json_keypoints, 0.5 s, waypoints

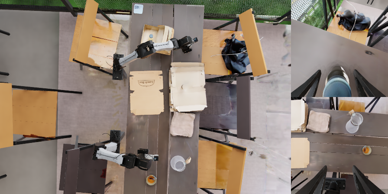R 265 -339 302, 46 1 -89, 5 -100 2, 62. L 576 509 37, 60 21 -77, 33 -94 0, 77. Camera 228 8 1987, 0 3 -100, 100 4 0
{"right": {"points": [209.5, -339.4, 408.7, 263.0, -298.0, 301.5, 267.4, -379.5, 303.3]}, "left": {"points": [503.0, 484.1, 129.4, 591.5, 463.4, 37.2, 559.5, 555.2, 37.2]}}

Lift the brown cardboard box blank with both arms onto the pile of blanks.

{"right": {"points": [114.6, -231.6, 326.1, 189.2, -191.0, 232.3, 214.5, -263.7, 255.4]}, "left": {"points": [453.6, 436.4, 191.9, 524.9, 438.5, 93.6, 515.5, 474.5, 94.6]}}
